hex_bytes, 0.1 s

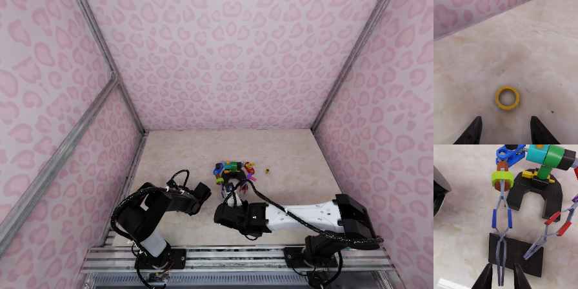R 52 742 309, -19 71 68, 95 -5 31, 22. L -224 835 403, -66 50 57, 66 0 75, 51. Camera 872, -1 75 66, 100 1 0

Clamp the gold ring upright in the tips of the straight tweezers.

800800800800800800C538097FF7FE7F880B7F36FF
